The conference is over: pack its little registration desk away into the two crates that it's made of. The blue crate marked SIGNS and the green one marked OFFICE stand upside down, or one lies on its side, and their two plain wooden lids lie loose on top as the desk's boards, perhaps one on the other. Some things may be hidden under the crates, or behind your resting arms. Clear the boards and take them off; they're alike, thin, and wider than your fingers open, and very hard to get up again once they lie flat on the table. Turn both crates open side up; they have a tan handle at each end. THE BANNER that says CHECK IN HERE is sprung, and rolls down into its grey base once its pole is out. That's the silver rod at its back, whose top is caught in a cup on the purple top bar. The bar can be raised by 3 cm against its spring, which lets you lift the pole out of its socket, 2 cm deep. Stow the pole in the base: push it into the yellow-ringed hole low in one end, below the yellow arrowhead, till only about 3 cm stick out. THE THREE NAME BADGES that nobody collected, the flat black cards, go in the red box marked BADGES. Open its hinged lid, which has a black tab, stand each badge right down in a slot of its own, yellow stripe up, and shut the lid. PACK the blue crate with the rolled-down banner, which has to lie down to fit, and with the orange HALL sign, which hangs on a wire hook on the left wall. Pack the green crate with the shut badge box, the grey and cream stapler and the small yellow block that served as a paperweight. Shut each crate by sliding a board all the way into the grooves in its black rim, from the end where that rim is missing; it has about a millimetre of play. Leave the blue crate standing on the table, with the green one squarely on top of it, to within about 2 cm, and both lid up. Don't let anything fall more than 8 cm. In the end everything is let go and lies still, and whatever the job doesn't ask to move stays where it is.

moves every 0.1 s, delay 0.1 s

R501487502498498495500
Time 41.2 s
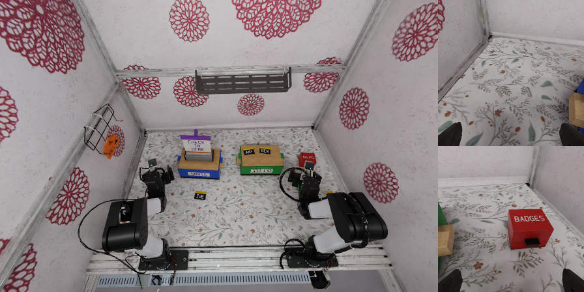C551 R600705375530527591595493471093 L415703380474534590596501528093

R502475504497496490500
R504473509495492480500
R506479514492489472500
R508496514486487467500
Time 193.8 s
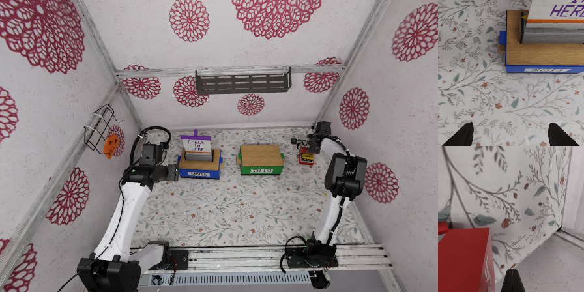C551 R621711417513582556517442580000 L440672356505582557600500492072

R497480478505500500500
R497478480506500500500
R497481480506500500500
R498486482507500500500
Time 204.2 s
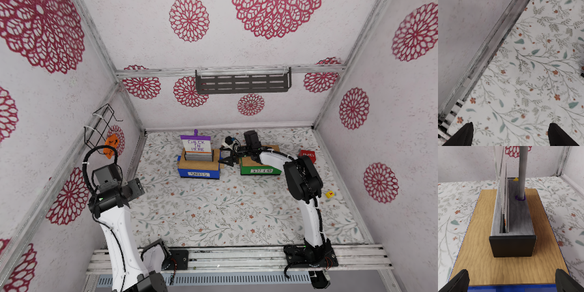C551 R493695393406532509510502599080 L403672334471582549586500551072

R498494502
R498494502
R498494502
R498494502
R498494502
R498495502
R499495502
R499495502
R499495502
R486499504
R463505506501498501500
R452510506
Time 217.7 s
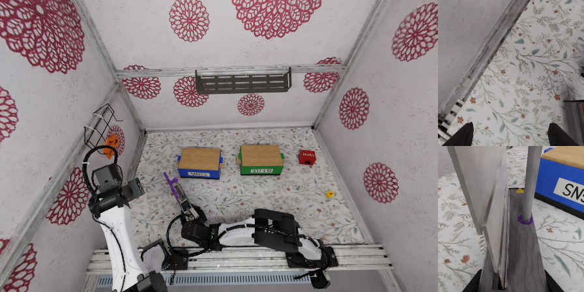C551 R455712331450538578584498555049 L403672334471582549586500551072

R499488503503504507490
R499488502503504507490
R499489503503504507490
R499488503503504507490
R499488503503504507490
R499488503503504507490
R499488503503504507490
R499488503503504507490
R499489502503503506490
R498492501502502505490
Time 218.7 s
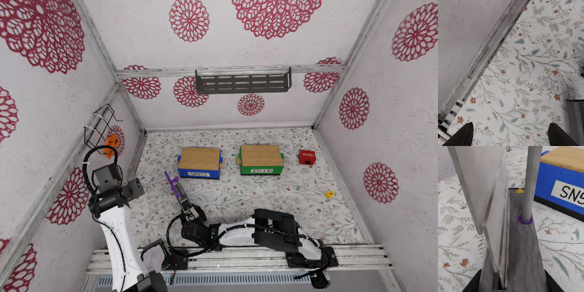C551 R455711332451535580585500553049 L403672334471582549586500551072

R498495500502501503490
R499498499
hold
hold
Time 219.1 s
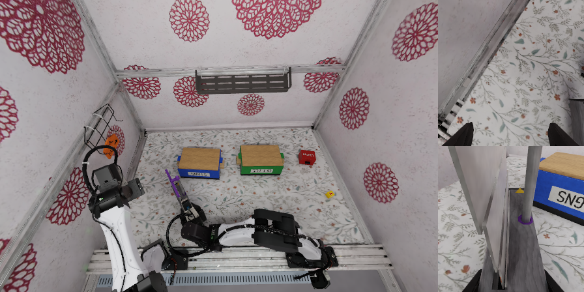C551 R455710332451533581586501552049 L403672334471582549586500551072

hold
hold
hold
hold
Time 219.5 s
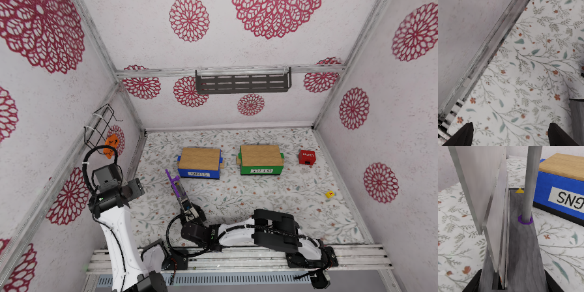C551 R454709332451533581586502552049 L403672334471582549586500551072

hold
hold
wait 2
R499511500
R499533500503500499490
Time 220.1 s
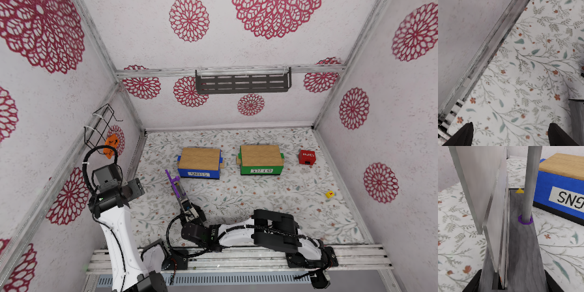C551 R454710332451532581586502552049 L403672333471582549586500551072

R500544500503500499490
R501536499503500498490
R501514499
hold
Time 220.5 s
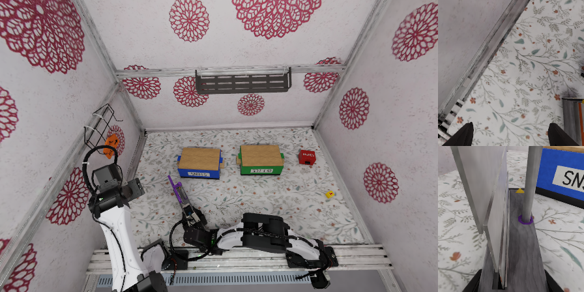C551 R455720332451530582586500551049 L403672333471582549586500551072

hold
hold
hold
R500502500
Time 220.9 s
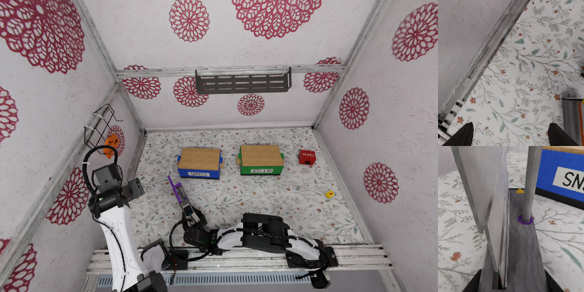C551 R455720332451530582586499551049 L403672333471582549586500551072

R499503500
R499504500
R499505500
R500505500
R500505500
R500505500
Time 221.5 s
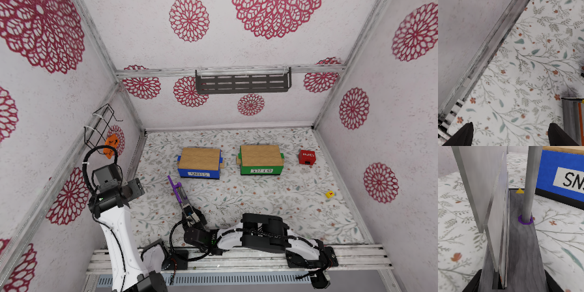C551 R454720332451529582586500551049 L403672333471582549586500551072

R500505500
R500505500499499499524
R500505500499499499524
R500505500499499498522
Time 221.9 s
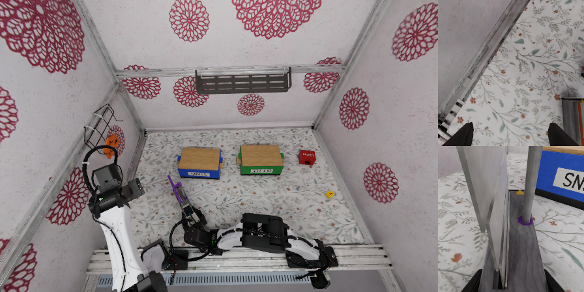C551 R454719332451527583586502551072 L403672333471582549586500551072

R502511499498499495500
R502514499498498493500
R502515498498498493500
R507512490498498493500 L506500502501507500500
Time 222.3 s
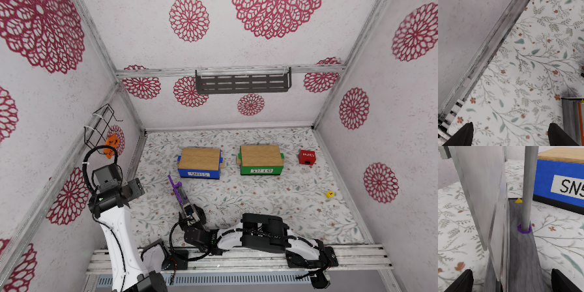C551 R454718332451525583587504550072 L403672333471582549586500551072

R512510482497498492500 L512500503503514500500
R515506476497497492500 L522500505505525499494
R516498474497497493500 L530500508506534499494
R512481483497498495500 L536500511507540499493
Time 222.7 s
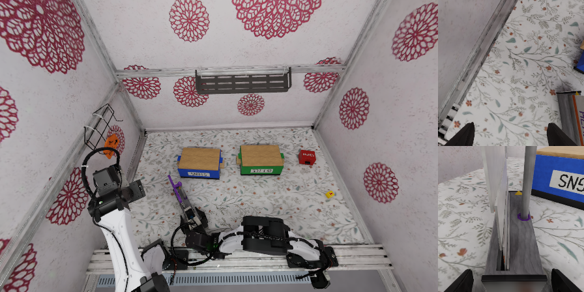C551 R457718327450526583586501551072 L407672333480581556593498536067

R509471492497499495500 L540500512508544499500
R513465496497500494500 L542501511508545499494
R519464495497499493500 L544500510509546498500
R529463492497499491500 L545500510509547498494
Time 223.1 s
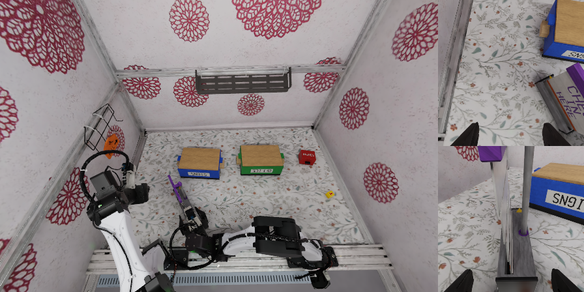C551 R458703325450523583586505550072 L417672336505576564600496497060

R538463488497498490500 L545501509509546497495
R541466488497495490500 L545501507509546497493
R540470489497493490500 L545499506509546496500
R533482495498486490496 L546497505510546496494
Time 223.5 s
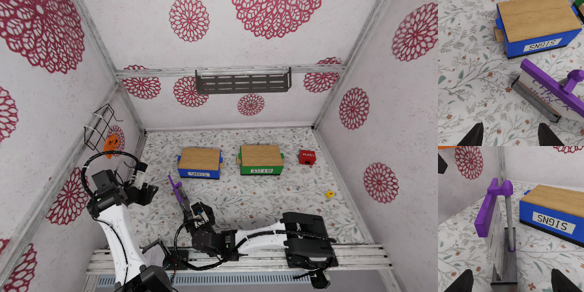C551 R469684323449522583586508551072 L427674339533573560590495456052

R525492499499479490500 L546493505511546496500
R514506505500468491491 L541490504512541497495
R504510511501462494494 L535489502511535496500
R495510509502455498491 L527490500509526496500
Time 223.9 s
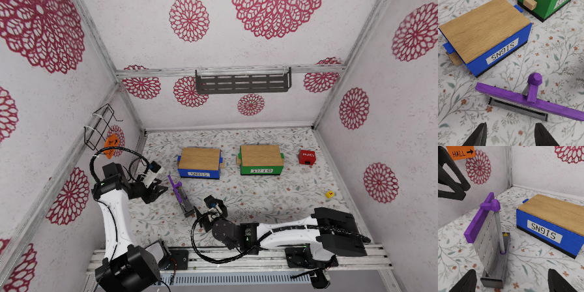C551 R478679329433522571573505568062 L439675341558568545563499422046

R489507503502450500494 L522490499506520496500
R487504497503446502491 L516491498504513496500
R487502492503444504494 L512491498503508496500
R488506488503442504491 L509492497502505496500
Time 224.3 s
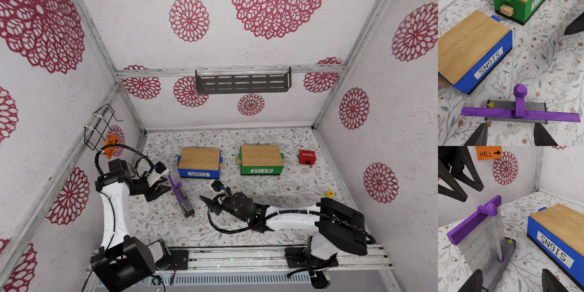C551 R478677338413515547548505587053 L441674342563566541553502415046

R489515485502441502494 L509492498501504495500
R491513485501441502491 L508492498500503495500
R494506485501442504494 L508493498500502495500
R498504485501443504491 L508493499500502495500
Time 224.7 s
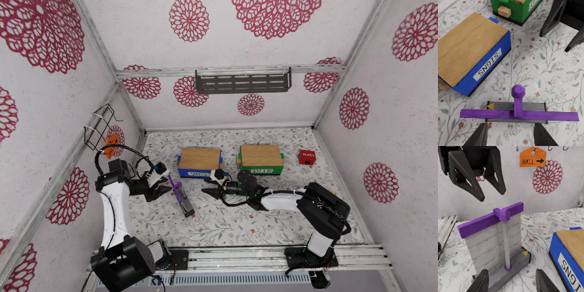C551 R475679345401508506506502600041 L441674341563566541552503415046

R502508486500444503494 L508493499500502495500
R496517490498451500494 L507493499500502495500
R489524495496459498500 L507493499500502495500
R475533502494471495500 L507493499500502495500
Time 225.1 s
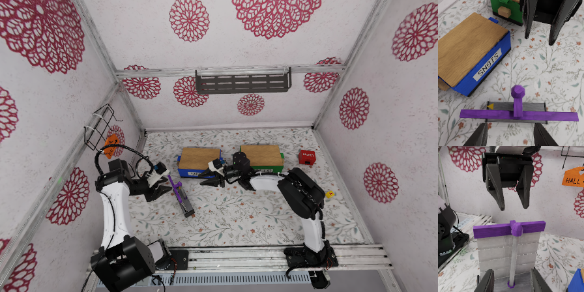C551 R470678349406501466466492594033 L441674341563566541552503415046

R465541509491480493500 L507493499500502495500
R475536503490486491500 L507493499499502495500
R489529494489490490500 L506494499499502496500
R502521489489492490500 L505496499
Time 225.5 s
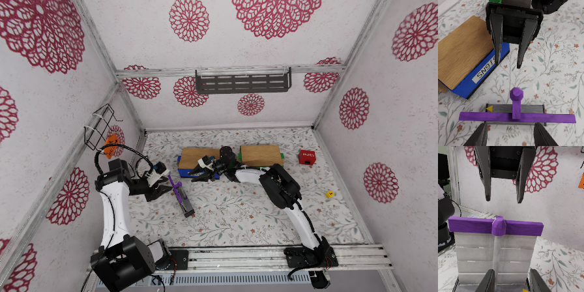C551 R460685354410501456456491590033 L442673342565564540551502414046

R505515491490493492500 L504497498
R505515491491493492500 L504498499
R505514491491493492500 L503498499
R505515491491493492500 L503498499
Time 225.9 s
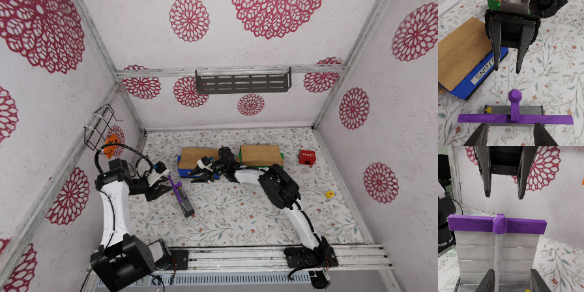C551 R460685354410501456456490589033 L443673341566564540551501414046

R505515491490493492500 L503498499
R505515492490493492500 L503498499
R505515492490493492500 L503498499
R505516491490493491500 L503498499
R505516492490493491500 L503498499
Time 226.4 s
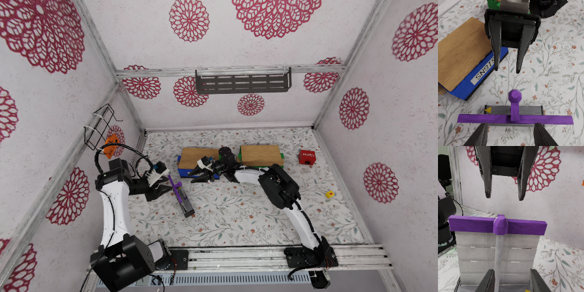C551 R460684354410501456456490589033 L443673341566564539551501414046

R505516492490493491500 L502498500
R505516492490493491500
R505516492490493491500
R505516492490493491500
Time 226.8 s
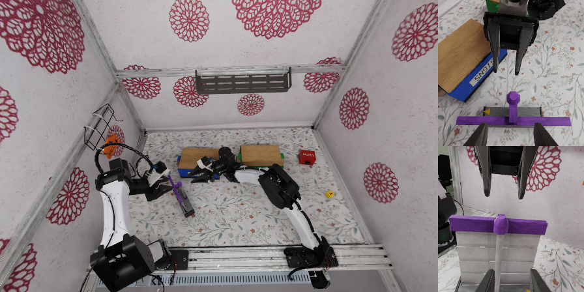C551 R460685353410501456456491589033 L443672341567563539550501414046

R505515492491493492500
R505515492491493492500
R505515492491494492500
R505515492491494492500
R505515493491494492500
R505515492491494492500
R505515492491494492500
R505515492491494492500
R505515492491493492500
R505515492491493492500 L507506503
R504514493491494492500 L513511506
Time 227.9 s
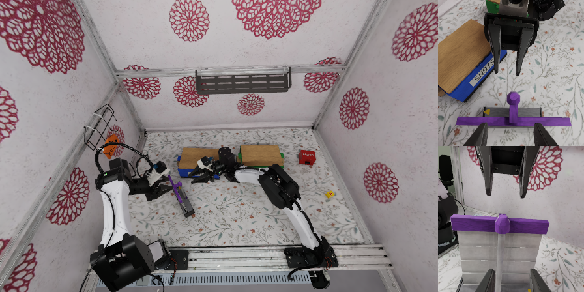C551 R460685353411501454454492589033 L444672341567563539550500413046

R504514494492495493500 L512512506
R503514495492496493500 L509513507
R503513495492496493500 L506512508501497501500
R503513495492496493500 L506513508501497501500
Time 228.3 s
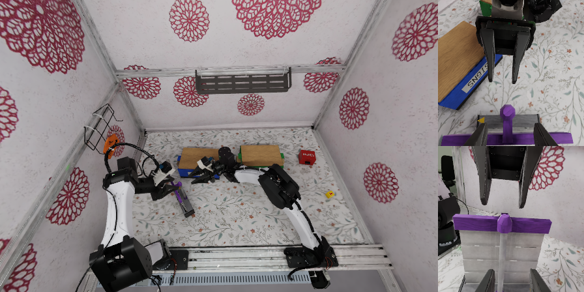C551 R460685353411501454454492588033 L449675343569563536548498412046

R503513495492496493500 L504512507501497501500
R503513495492496493500 L500509506501497502500
R503513495492496493500 L500508505501497502500
R503513496493496493500 L501509505501497502500
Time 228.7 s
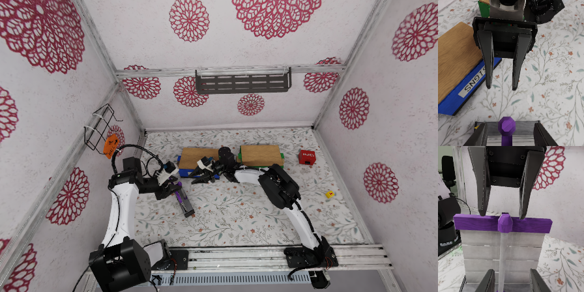C551 R461686352412502453453494588033 L451677344569562537548498412046

R502511497494497494500 L502511505500497502500
R502508498495498496500 L502511505500497503500
R501506500497499498500 L500509505501497503500
R501505500 L498508503501497503500
